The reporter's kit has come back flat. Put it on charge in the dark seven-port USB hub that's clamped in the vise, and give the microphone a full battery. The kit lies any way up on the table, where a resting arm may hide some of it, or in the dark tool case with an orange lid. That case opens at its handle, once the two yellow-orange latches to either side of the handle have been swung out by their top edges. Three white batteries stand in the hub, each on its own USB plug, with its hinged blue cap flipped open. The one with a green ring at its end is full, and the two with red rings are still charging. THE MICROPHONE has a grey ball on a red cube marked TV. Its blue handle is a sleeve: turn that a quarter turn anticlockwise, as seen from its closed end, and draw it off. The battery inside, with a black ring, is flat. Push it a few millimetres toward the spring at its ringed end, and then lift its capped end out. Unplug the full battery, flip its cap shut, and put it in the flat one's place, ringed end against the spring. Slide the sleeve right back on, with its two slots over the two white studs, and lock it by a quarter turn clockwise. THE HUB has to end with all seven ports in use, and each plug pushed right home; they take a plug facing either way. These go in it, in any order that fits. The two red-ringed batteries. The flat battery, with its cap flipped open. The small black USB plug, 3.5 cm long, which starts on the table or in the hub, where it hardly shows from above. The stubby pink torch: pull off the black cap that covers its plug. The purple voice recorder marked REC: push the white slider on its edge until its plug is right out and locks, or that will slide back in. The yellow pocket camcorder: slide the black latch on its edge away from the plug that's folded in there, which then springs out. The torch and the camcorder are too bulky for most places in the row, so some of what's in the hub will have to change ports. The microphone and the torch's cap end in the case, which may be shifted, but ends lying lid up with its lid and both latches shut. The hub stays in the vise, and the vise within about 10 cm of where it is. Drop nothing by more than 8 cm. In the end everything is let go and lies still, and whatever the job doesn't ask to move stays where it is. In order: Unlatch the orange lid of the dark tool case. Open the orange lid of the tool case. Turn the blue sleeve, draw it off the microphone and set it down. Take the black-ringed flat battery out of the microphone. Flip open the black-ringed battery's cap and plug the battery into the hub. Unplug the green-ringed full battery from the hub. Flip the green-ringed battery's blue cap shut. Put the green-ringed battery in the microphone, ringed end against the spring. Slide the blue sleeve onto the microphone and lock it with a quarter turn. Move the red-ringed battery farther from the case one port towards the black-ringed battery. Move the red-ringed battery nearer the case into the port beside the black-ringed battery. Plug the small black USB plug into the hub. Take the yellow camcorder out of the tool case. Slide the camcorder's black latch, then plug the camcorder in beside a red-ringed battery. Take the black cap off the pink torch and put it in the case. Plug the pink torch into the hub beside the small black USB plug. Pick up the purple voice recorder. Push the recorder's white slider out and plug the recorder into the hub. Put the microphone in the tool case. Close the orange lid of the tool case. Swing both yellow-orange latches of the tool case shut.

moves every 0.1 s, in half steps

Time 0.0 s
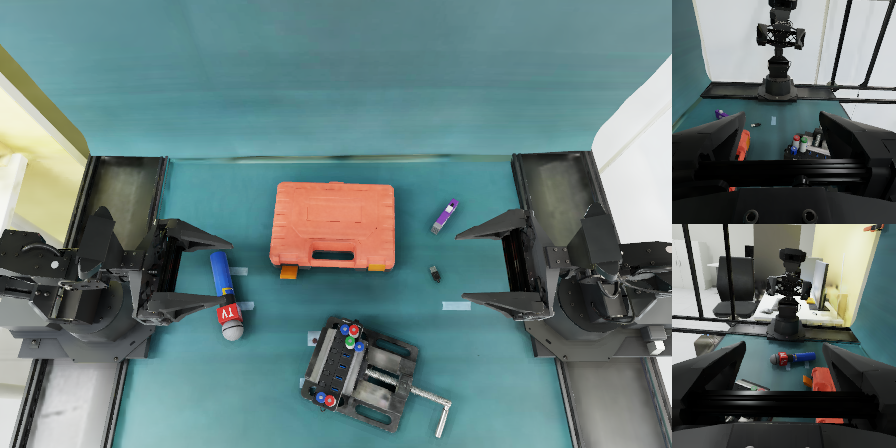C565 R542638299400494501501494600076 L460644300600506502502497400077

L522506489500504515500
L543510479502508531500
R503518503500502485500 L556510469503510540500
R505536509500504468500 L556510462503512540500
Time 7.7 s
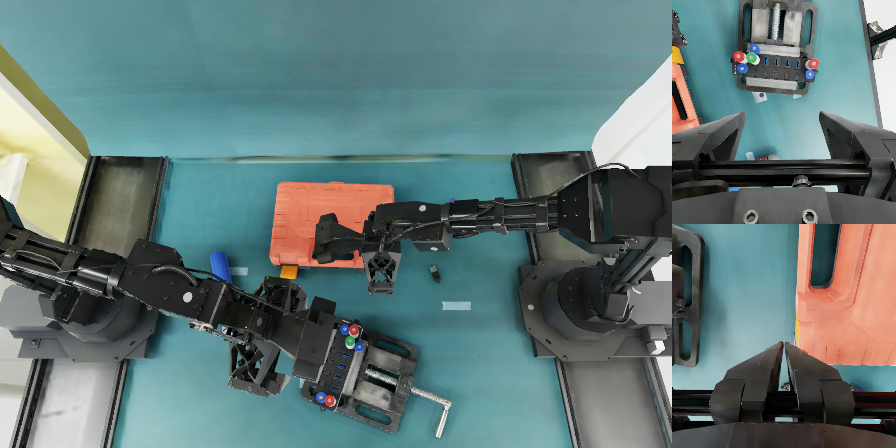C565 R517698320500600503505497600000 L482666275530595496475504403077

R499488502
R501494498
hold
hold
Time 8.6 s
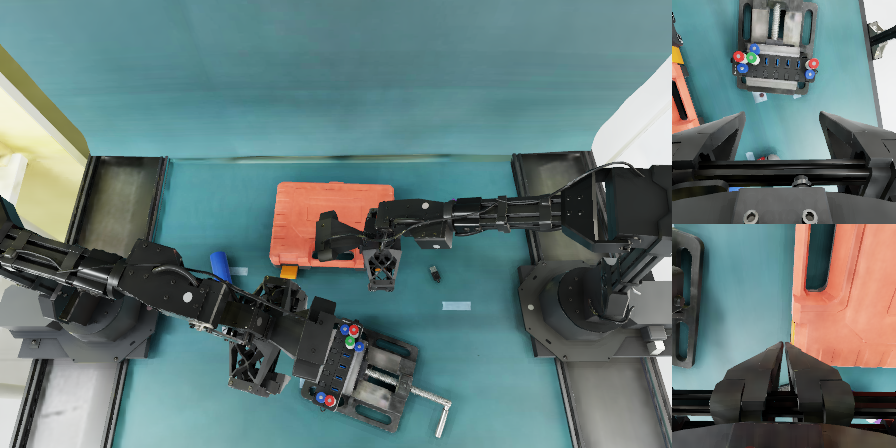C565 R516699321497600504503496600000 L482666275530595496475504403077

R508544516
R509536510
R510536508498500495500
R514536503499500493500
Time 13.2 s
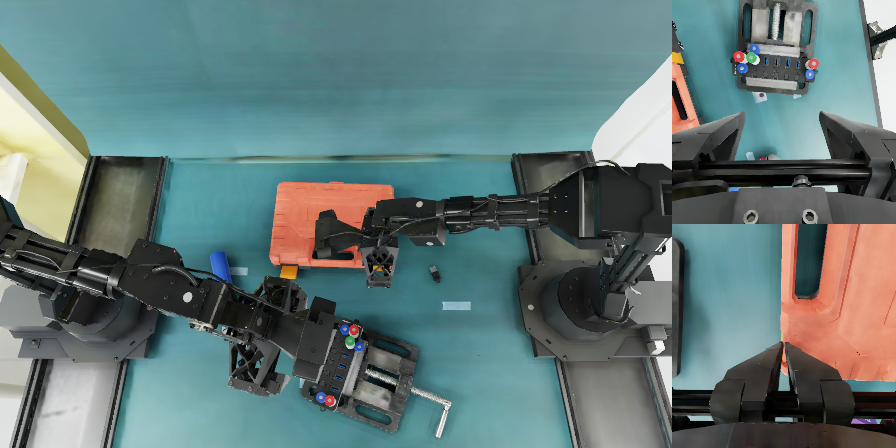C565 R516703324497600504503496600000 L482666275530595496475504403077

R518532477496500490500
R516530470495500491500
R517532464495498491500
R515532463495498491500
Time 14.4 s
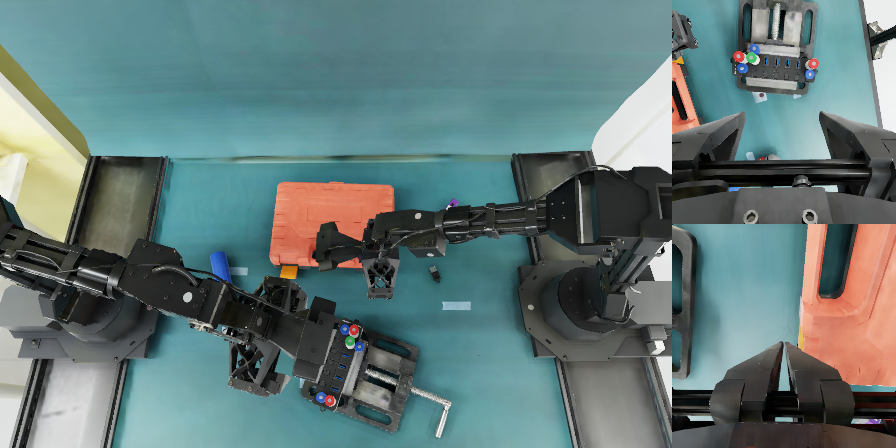C565 R517706319499600503503497600000 L482666275530595496475504403077

R504506501
R501490487500500500500
R501474477
R500450489
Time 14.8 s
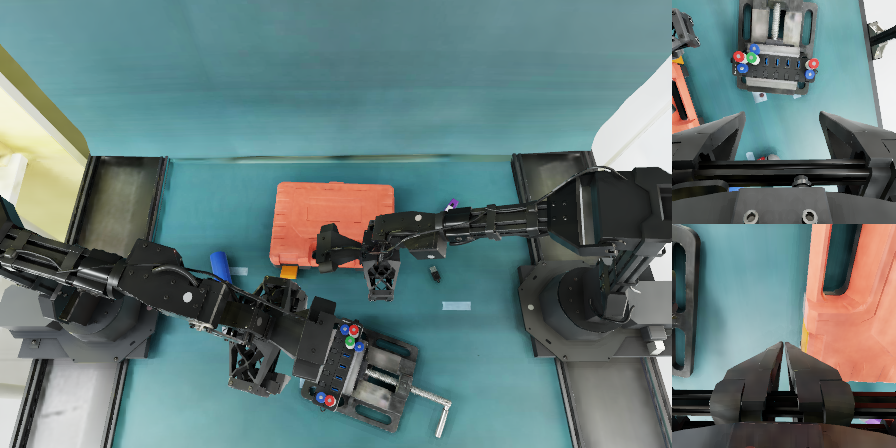C565 R518705317501600502503498600000 L482666275530595496475504403077

R498432510
R493444517
R492466514
R494482510
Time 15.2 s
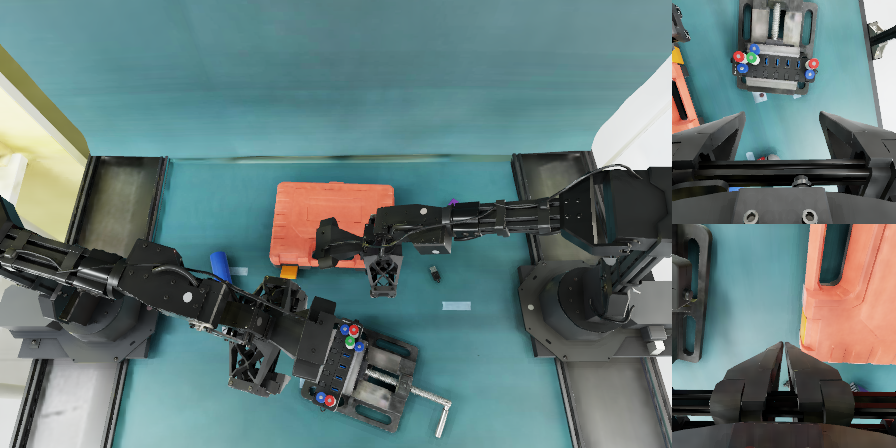C565 R518698318501600502503498600000 L482666275530595496475504403077

R494486509
R493486508
R493486508
R495488507
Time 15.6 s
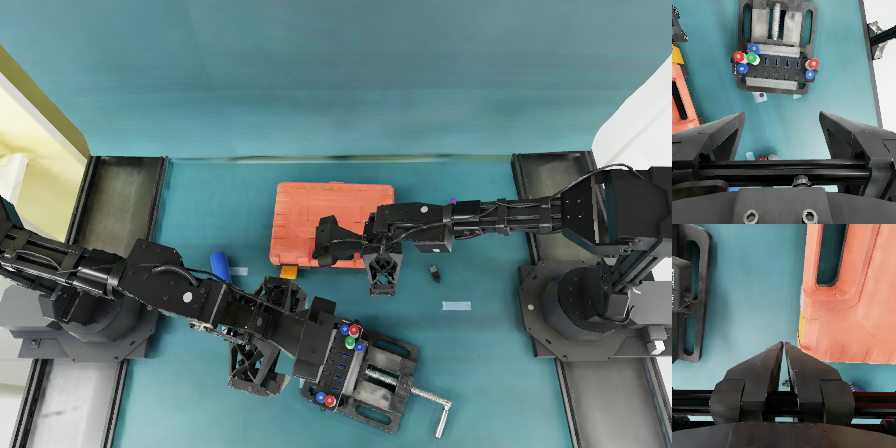C565 R517697318500600502503497600000 L482666275530595496475504403077

R498494506
R497496501
hold
hold
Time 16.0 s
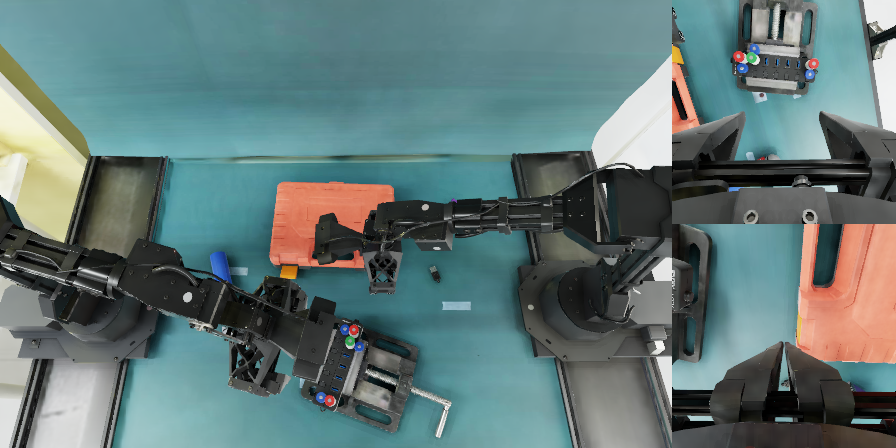C565 R517697319499600503503497600000 L482666275530595496475504403077

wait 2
R501512507
R500524515
R502534522
R504544521
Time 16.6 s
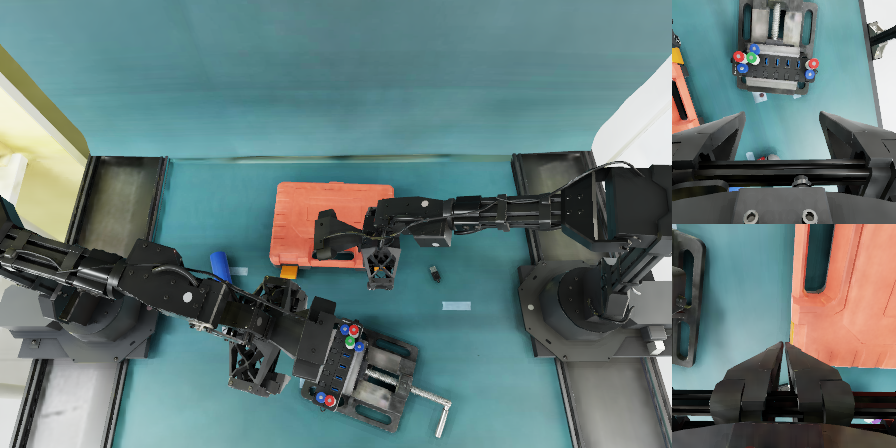C565 R516698322497600503503497600000 L482666275530595496475504403077

R510546519
R512542513500502494500
R514540508499502493500
R516540504499500493500
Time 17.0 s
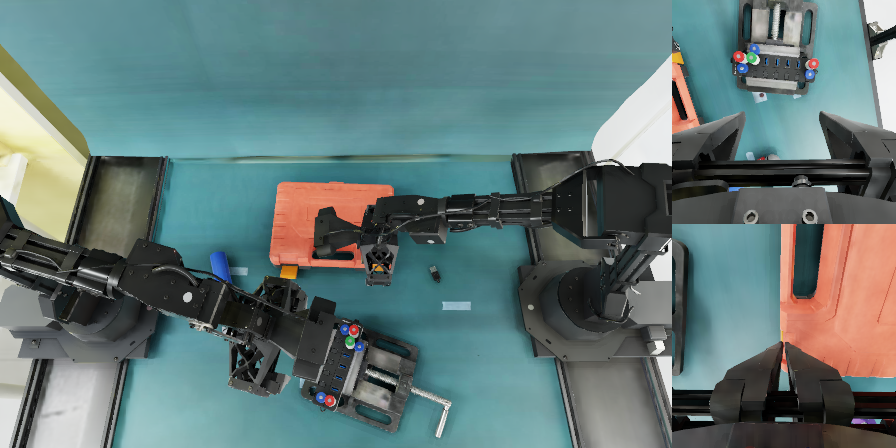C565 R515701324497600504503496600000 L482666275530595496475504403077

R520538499497500490500
R522538498498500488500
R520534487496500490500
R516528476495500491500
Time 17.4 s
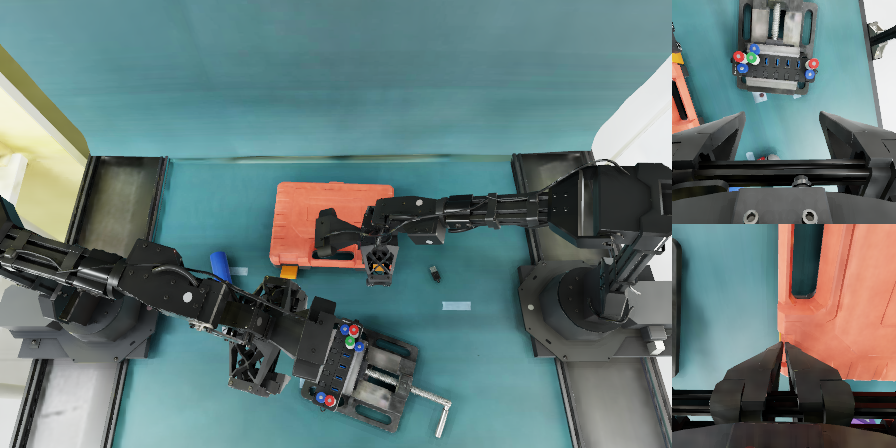C565 R516703325498600504503497600000 L482666275530595496475504403077

R517530468496498490500
R516530461495498491500
R515528458495498491500
R513526458495498491500
R512522466497498492500
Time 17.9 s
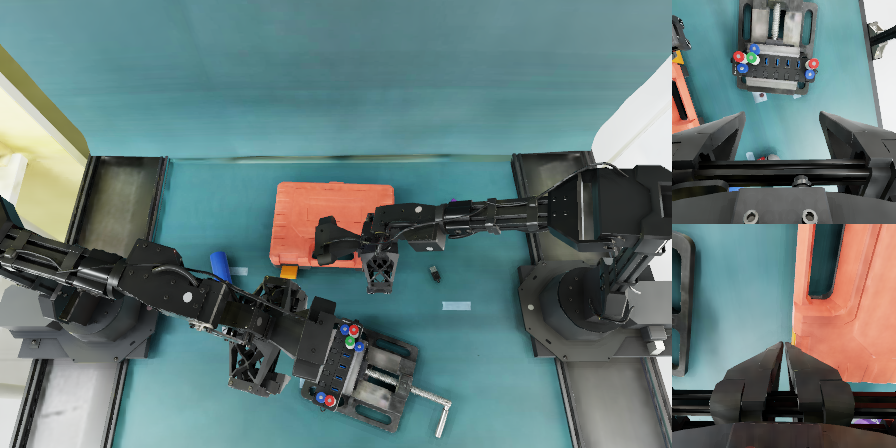C565 R516704321498600502502498600000 L482666275530595496475504403077

R513520479499500493500
R512520487500500494500
R512518492
R511518494501500496500
